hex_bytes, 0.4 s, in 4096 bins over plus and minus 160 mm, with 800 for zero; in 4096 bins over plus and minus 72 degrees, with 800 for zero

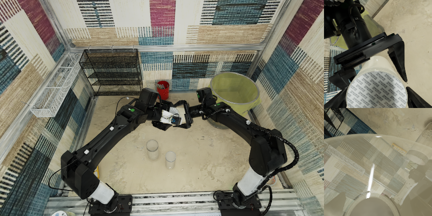R 51 639 462, -93 36 0, 22 57 -79, 94. L 40 599 439, 71 61 36, -23 68 -70, 86. Camera 885, -1 78 63, 100 1 0

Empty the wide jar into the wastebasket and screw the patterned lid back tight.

7F88155E37FB7F07FD0027E17ED8188017ED7E484C
